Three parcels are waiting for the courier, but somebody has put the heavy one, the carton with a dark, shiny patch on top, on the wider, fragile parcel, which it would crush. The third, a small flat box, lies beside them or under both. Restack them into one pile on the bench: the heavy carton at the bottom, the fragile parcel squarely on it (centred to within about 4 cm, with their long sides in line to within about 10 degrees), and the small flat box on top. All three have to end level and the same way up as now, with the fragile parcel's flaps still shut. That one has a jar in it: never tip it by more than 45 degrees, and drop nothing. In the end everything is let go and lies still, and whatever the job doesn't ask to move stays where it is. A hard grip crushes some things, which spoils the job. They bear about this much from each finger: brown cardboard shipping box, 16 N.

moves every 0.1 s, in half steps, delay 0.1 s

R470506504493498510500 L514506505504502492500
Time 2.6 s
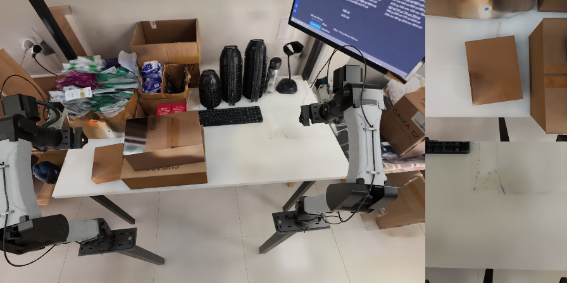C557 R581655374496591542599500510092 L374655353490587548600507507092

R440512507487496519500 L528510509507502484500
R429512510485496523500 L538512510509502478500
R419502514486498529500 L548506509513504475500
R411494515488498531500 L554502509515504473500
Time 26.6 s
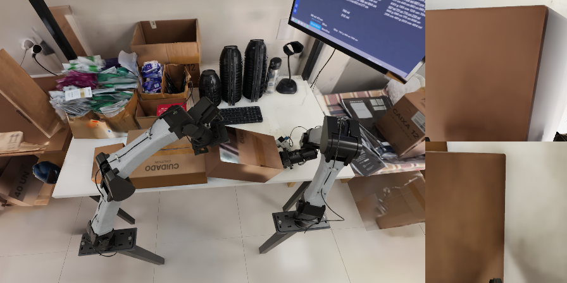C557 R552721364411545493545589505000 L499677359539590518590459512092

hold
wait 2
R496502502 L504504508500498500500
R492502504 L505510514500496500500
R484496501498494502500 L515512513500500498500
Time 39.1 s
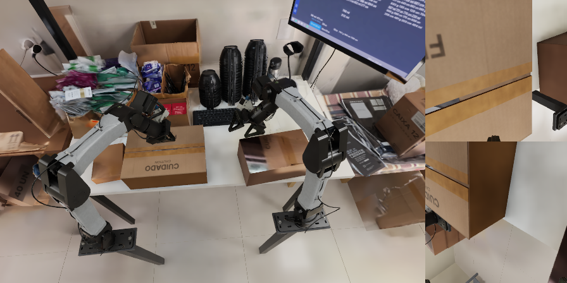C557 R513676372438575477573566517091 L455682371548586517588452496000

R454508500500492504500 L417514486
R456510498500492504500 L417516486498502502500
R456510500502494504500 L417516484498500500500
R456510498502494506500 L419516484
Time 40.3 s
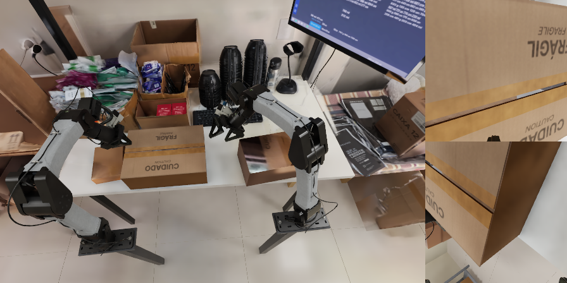C557 R493684371439574471569567528091 L407686369542588524590456505000

R460522498500494504500 L429530478500500494500
R460522496500494504500 L437544479500502492500
R460520496500492504500 L445556481501504490500
R460520496500492504500 L455564484501506488500
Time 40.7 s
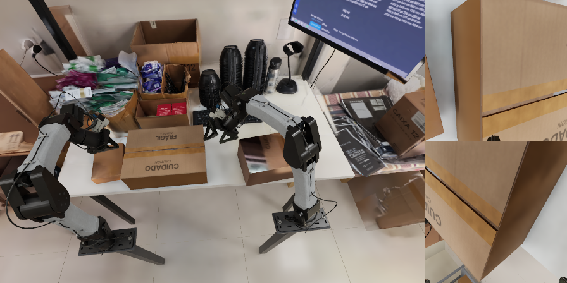C557 R489688371440574469568567530091 L395690368541587526589456507000

R460522496502494504500 L476578493497508486500
R460522496502494506500 L498594498493512484500
R464520494500494504500 L514600499489512481500
R474518495 L514576493489508483500
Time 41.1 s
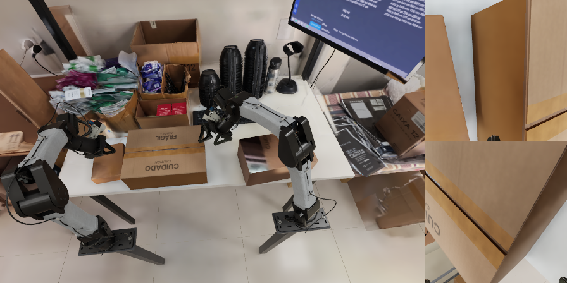C557 R483691370440573468565568533091 L390700368544586527588454503000

R476514497 L518562495489506485500
R476510499502496504500 L522554499491506485500
R476508499502496504500 L524558497489506485500
R478508497 L526556493487506487500
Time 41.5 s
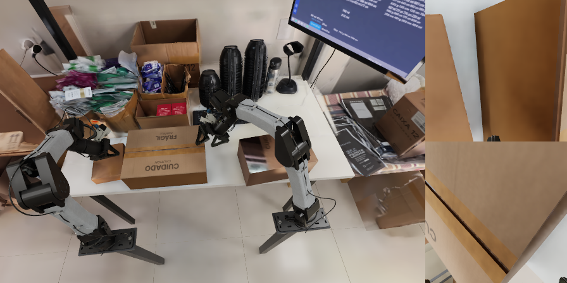C557 R480694370440573467565568534091 L391708370547584525587451501000

R482508497 L526548491487504487500
R484506497500498504500 L526542491489504487500
R484506499 L529542490487504487500
R484506497 L529542490487504487500
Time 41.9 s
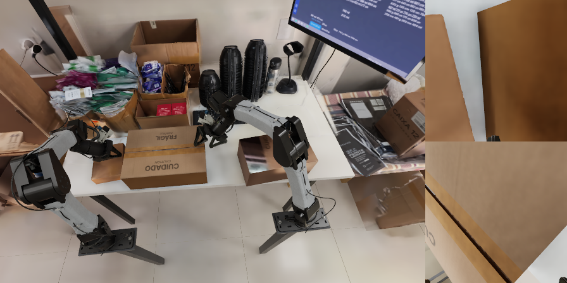C557 R478695370440573467564568535091 L391711371549584524587450501000

R484508497500496504500 L529542490487504487500
R484504497 L527540489489504489500
R486502497 L525534487489504489500
R488500497 L523530485489502489500
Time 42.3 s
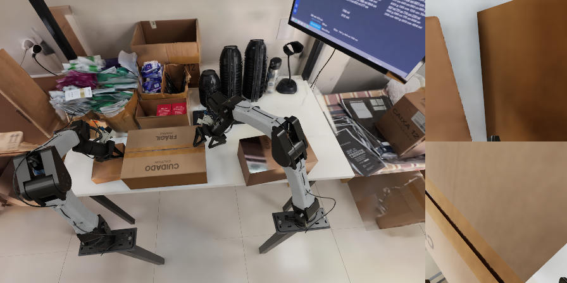C557 R477696370440573466564568535091 L393714371550584522586449500000

R490500497 L521526485489502489500
R490500497 L521526485489502489500
R490500497 L521526485489502489500
R492500498 L521526485489502489500
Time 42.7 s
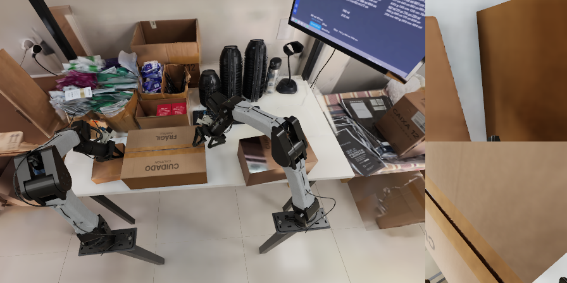C557 R477696370440572466563569535091 L393715371550584521586448500000

R496502498 L517520487490502491500
L510510493494500496500
L506502496
L502502498
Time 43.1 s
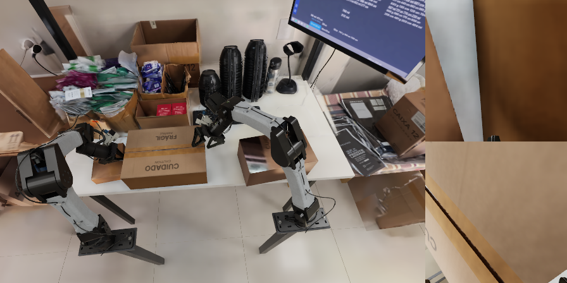C557 R476696370439572466563570535091 L395717370553583518584446501000

hold
hold
hold
R486500497 L514512501500504498500
R472500495498500496500 L528524499500508498500
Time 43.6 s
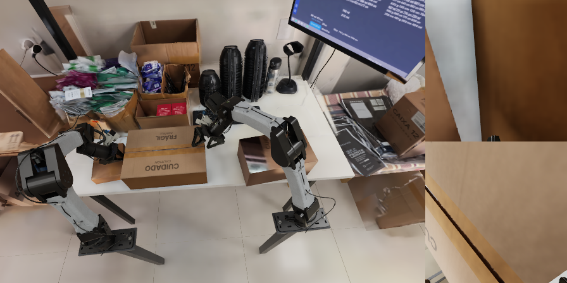C557 R476696369439572466562570535091 L396718370554583518584445502000

R464496492496500498500 L536518500500508494500
R466492490 L536504498500506492500
R471490488494502500500 L544488498501506484500
R469486484496502504500 L562480495501508478500
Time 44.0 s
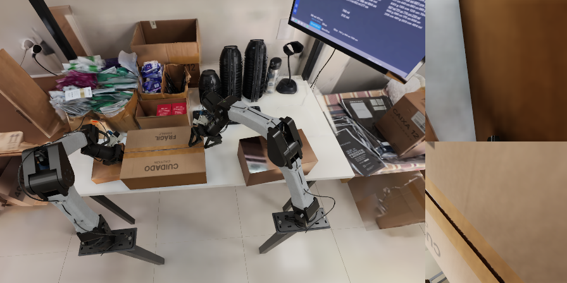C557 R473696370441573466566568533092 L398720369554583516584445500000

R475482485496500508500 L574476494503510472500
R481480483493500512500 L586472495504512468500
R491480481495498514500 L595470491502512468500
R501480478497496518500 L601468489500512466500
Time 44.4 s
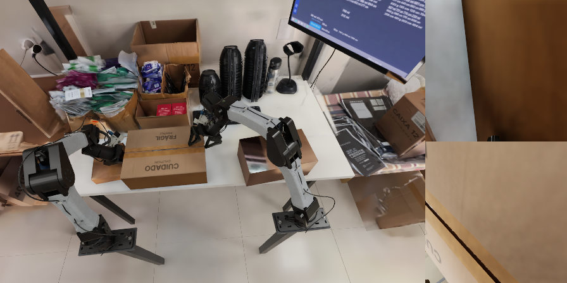C557 R473697371441574467568567528092 L399721370553583516584446500000

R509480474499496514500 L607466486498512466500
R512478471499496512500 L605464484498512466500
R510476466500496508500 L603462483496510466500
R508476462498496506500 L599460483496508468500
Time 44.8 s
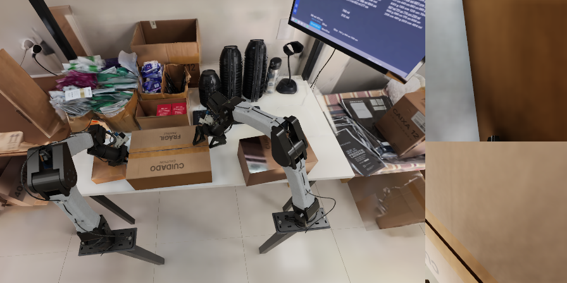C557 R479698372440575471570566526092 L405723368555583512583445502000

R502472458498496506500 L603454481496508466500
R497468452496494508500 L605450482496508464500
R489458445495492512500 L607446480496508460500
R481450441497488514500 L609440480498506458500
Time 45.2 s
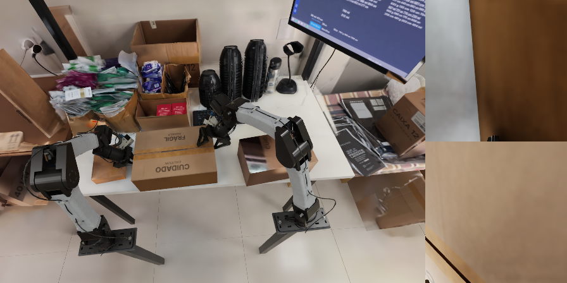C557 R483700372444579473575561525092 L411724366556583507583444506000

R473438436499486518500 L611436478498506456500
R466428432501484524500 L613432476499506452500
R464422428503482526500 L611430476499506450500
R460416426505480528500 L609428476501506450500
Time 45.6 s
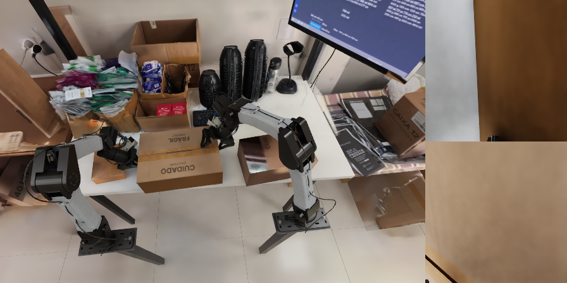C557 R488701371450584477580555525093 L416724363557582506581442511000

R458408424506478528500 L607426476505506448500
R458400420510476529500 L608424474507508444500
R458394416512474529500 L606420470507508440500
R459392414512472529500 L604418467509510438500
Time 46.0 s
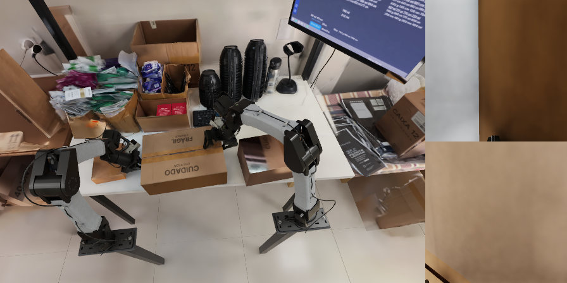C557 R491698369455588485583547529093 L421724361561579509577438514000

R459394414512472531500 L602416467511512439500
R461400414514470529500 L600412467513514437500
R461402414514468529500 L598410467515518437500
R459406414514468529500 L594408467517518437500
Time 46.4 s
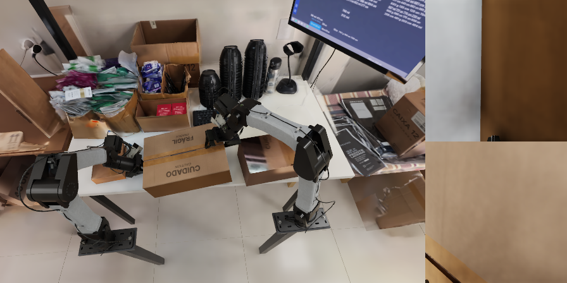C557 R493689366457590495583542537093 L426724357568572513571431514000

R458410418512468529500 L590412467517520437500
R458414418513468527500 L586414467515522437500
R460422420509468524500 L584414466515526437500
R462426422507468524500 L580414468515528441500
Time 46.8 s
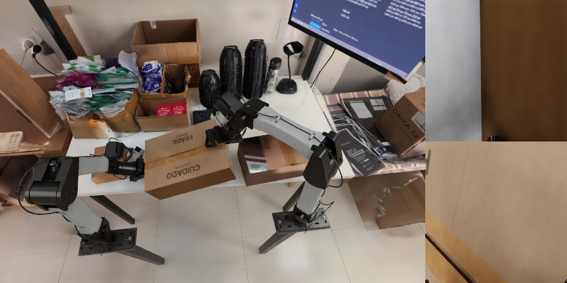C557 R493680362456590505581537545093 L431724355575563518562422510000

R460428424505470522500 L578414470513528443500
R458428428503470522500 L577416474513530445500
R453434433499472520500 L575418478511532447500
R449440439495474520500 L575418480511532448500
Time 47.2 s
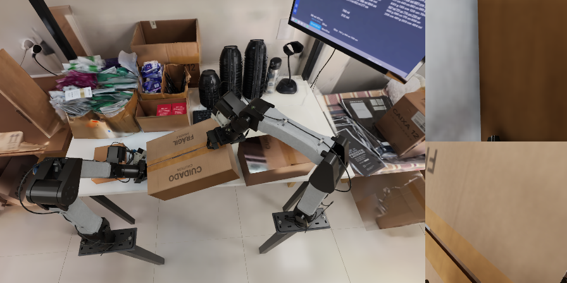C557 R495674359459591510581532549093 L436723355581555520555417505000

R449444443491476520500 L575416486511534450500
R451446445487478519500 L575414490508534454500
R455458450483480517500 L573416492506534458500
R458470456479482513500 L570418498508532462500
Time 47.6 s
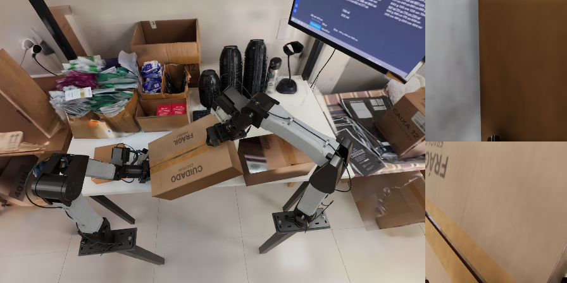C557 R495667358458590512580531550093 L440723354585549517549413504000

R472484456479486513500 L570420508510530466500
R482492459479488513500 L569420514514528471500
R490498459477490513500 L571416516516528471500
R492498460477490513500 L571414518515526473500
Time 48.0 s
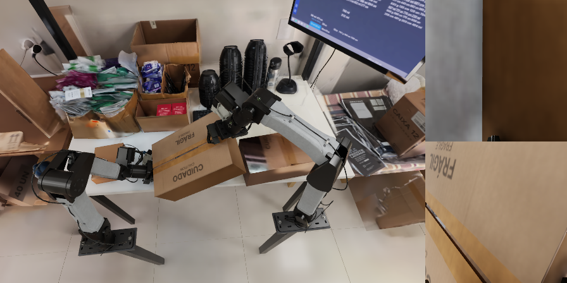C557 R496664359459591511581531549093 L445724353587548511548413509000

R494498460477490513500 L571412518517526473500
R496500462479492513500 L573410520519526473500
R496504462481492513500 L569408518521524475500
R496506462483492513500 L567406516523524475500
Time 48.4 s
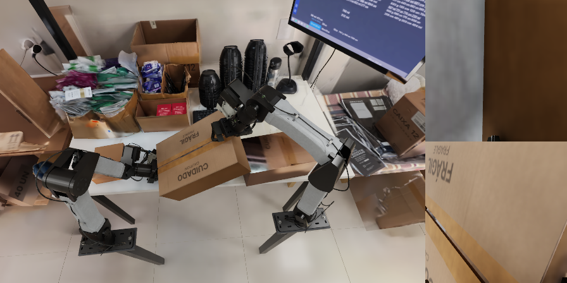C557 R501664360460591511584531545093 L450724354587549508549413510000

R492512462485490513500 L559408513525522477500
R488514463487488515500 L553410511525520477500
R482514461487486515500 L547412515527518477500
R478510459489486515500 L543414514529516480500
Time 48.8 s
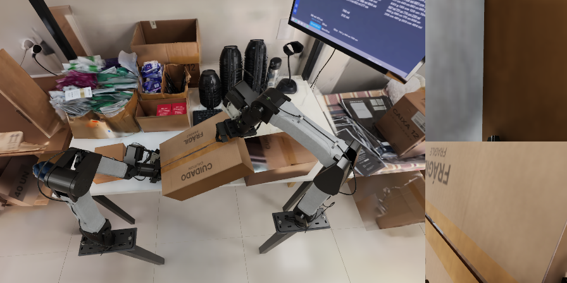C557 R504666361460591512585531543093 L452725353586551507550414511000

R474512457487484513500 L539416514527514479500
R472514454485484511500 L535418516527514479500
R484516465486488507500 L525428517525510483500
R493516474490494503500 L515438521523504487500
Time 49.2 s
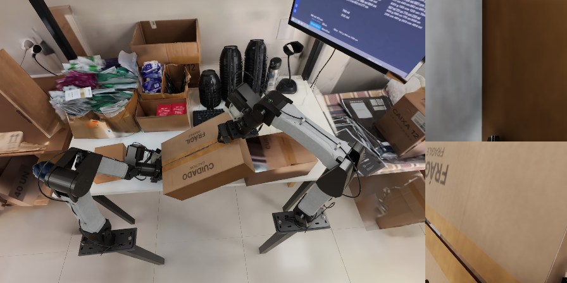C557 R506667361462591514586529543093 L453725354586551508550414510000

R515504485494500504500 L493458522520496493500
R534490496498508502500 L471480522518488499500
R534480498500508504500 L467486520516486501500
R528478495502506504500 L451476517510480497500
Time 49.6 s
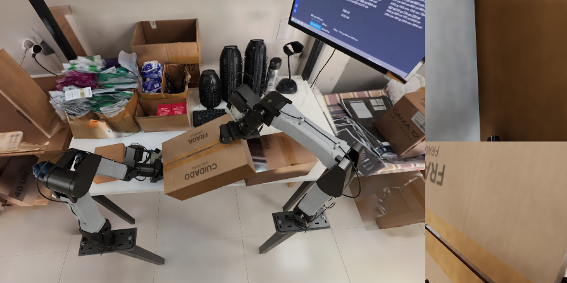C557 R508669361464592513587528541093 L452724354586550512549413508000

R524482495504504502500 L439462515508474494500
R522486495 L435440521507470488540
R520486495 L439428521507472484540
R520488495 L451416521503476480540
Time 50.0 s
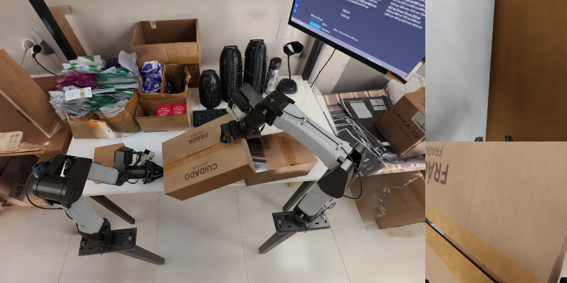C557 R508668361462592513587530540093 L441720355585546525544411515039

R520488495 L459408522501480478540
R518490497 L475428517501488482540
R514498499 L493436512499496484524
R508506502 L505440510499502484508
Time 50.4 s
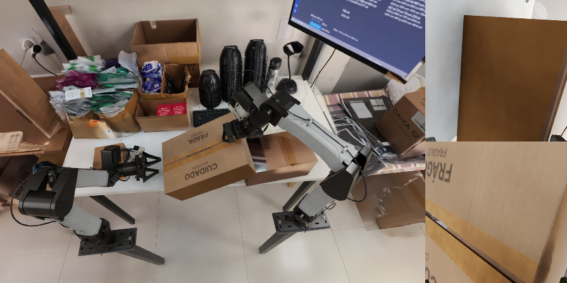C557 R510666360461591515586530540092 L438710358587539530535408518087

R504508502 L509432517501502484500
R502506502 L507438520507502488500
R502504502 L513442523510504493500
L519448521512506495500
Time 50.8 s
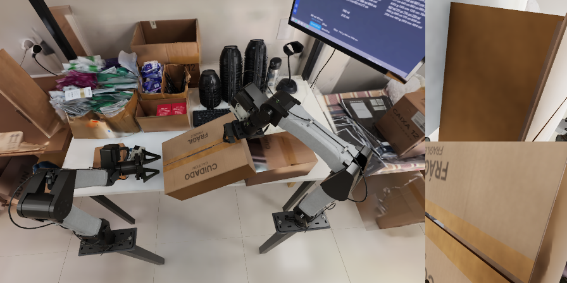C557 R510666360461591515587530540092 L439707357590535527529407524091

L523452521512508497500
L521456519512506497500
L519460519512506497500
L517464519510506497500
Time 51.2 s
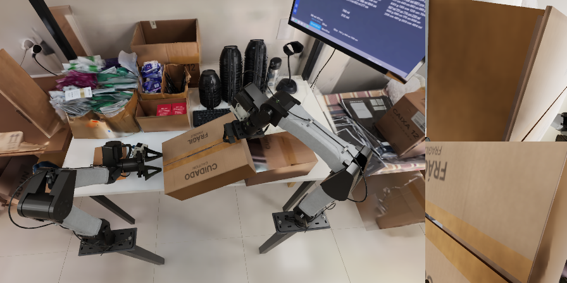C557 R511666360462591515587530539092 L442703357591533524528407522091

L517464521510506497500
L517468521510504497500
L513474519508504498500
L507476518508502498500
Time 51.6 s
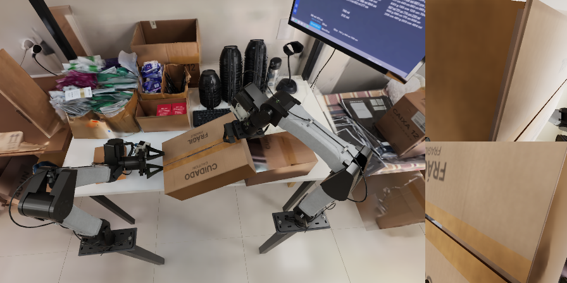C557 R511666360462591515587530539092 L445701358592532521528406521091

L503476518510500499500
L503478516510500499500
L503480516508500500500
L501480516508500500500
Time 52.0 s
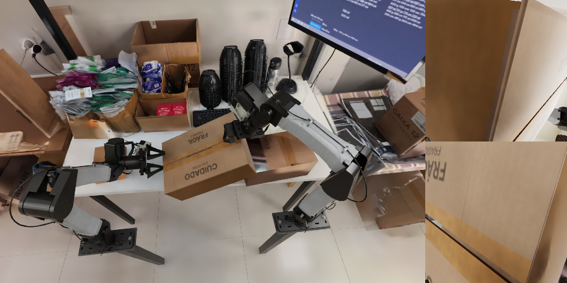C557 R511666360462591515587530539092 L445701358593532521527406520091

L501482514508500500500
L502488508508500500500
L500494504
L500496504
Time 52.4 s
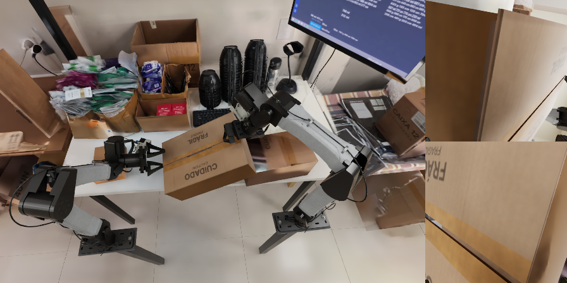C557 R511666360462591515587530540092 L445699360593531521527406519091

L500496504
L500496502
hold
hold
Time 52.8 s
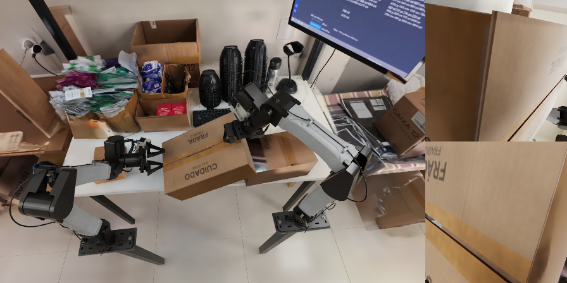C557 R511666360462591515587530540092 L445699360593531521528405517091

R484510495498490500500 L516494493500504500500
R470518490496480500500 L531488484498510500500
R467518486492472504500 L535478486500512498500
R465512482490466507500 L530468494500510496500
R467500478491464512500 L526458493502512492500
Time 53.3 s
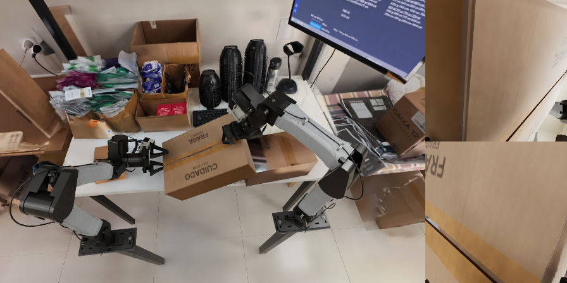C557 R509669360463592511585529545092 L449698358593531517529405516091

R467492474491462516500 L531448488505518488500
R471484476489464517500 L537442486507520486500
R477478479491466520500 L541436484509524486500
R483474481491472522500 L547434482509526486500
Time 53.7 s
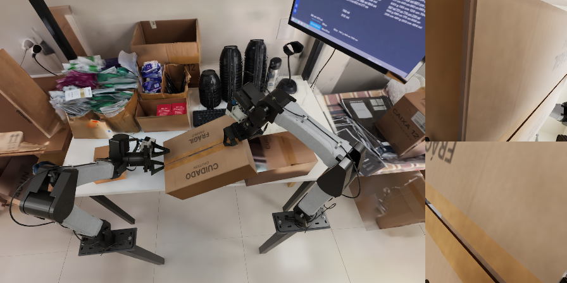C557 R511669359462592504578530554092 L451697359593532518530406516092

R487470483493476522500 L553432483511528487500
R489468481493478522500 L557432481509530484500
R489468481493480522500 L559434479507530484500
R489468477493480524500 L561436475503530486500
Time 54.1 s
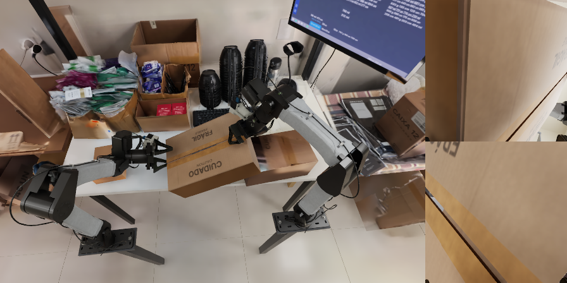C557 R515667360460592501576532557092 L454695361593532516530406513092

R489468477491480524500 L562438473499530488500
R489470475491478524500 L559434475499530488500
R489472473491478526500 L557434477499528486500
R489474473491478526500 L557432479499528486500
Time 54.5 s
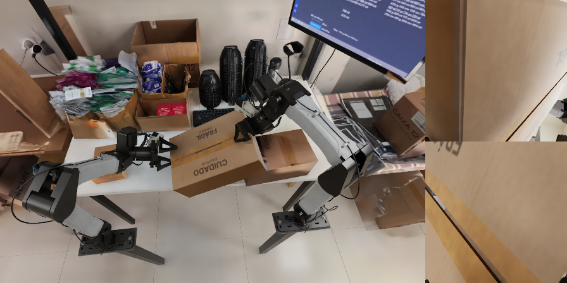C557 R520665360458591500574534558092 L459693360593534511532407515092

R492474472491480526500 L557432477497526488500
R492474472493480528500 L557430477497526490500
R491474474493480528500 L557430477497524490500
R492474472492480530500 L555430479499524490500
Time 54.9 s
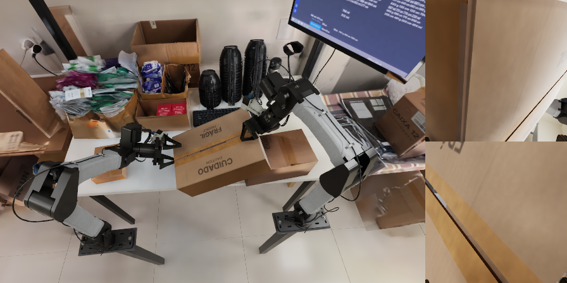C557 R525663360455589498571537560092 L463690360593536507534408519092

R490474471494480530500 L553432479499522490500
R490474471494482532500 L553434481499520490500
R490474471496482532500 L553436481498520492500
R490474471496482534500 L553438481498518492500
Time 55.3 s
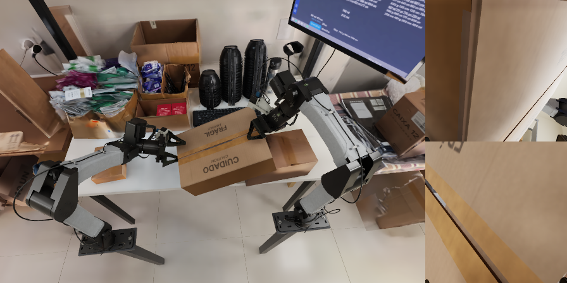C557 R530662360452588497569540560092 L467686360592538503537409521092

R488472471498484534500 L553438481498518494500
R488472471498484534500 L551442481498516494500
R489472473498486534500 L553444481498516494500
R489472475500486534500 L553446481500516494500
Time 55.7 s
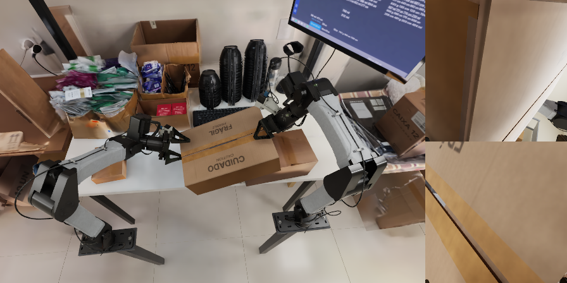C557 R535661360448585498567542561092 L471682360591541501540411522092

R489472477502488534500 L553446481500516496500
R487472477502488534500 L553446479500516496500
R487470477502490536500 L555446479502516496500
R485470477504490536500 L555448479502514496500
